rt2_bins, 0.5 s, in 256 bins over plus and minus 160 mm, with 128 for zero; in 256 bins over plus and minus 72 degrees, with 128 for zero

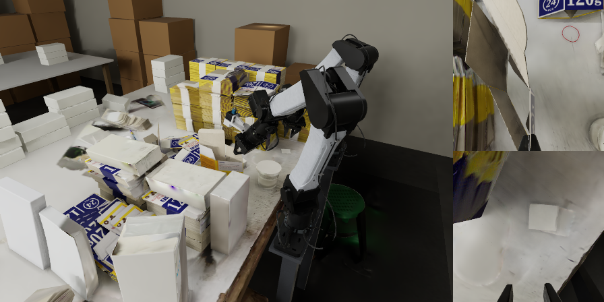R 210 -323 116, 22 -13 -97, -87 -47 -13, 27. L 272 74 215, 61 -6 -79, -19 -98 -7, 2. Camera -103 822 715, 42 -75 -51, -87 -49 0

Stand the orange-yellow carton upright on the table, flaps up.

0 137 116 90 127 130 129 178 128 128 128 128 128 128 254
